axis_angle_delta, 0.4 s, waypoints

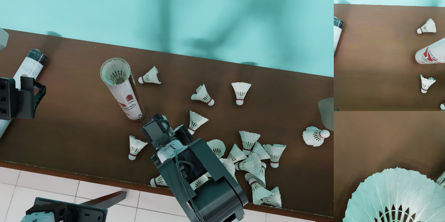R 295 -52 31, 40 -22 -89, 60 -67 44, 73. L 272 276 464, 50 0 -87, 2 -100 1, 92. Camera 160 -26 887, 26 4 -97, 16 -99 0

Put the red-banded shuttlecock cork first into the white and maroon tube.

right position: 1.4 0.4 -0.5; rotation: 0.53 -0.85 -0.01 1.3; gripper: 7.1
left position: 0.0 0.0 0.0
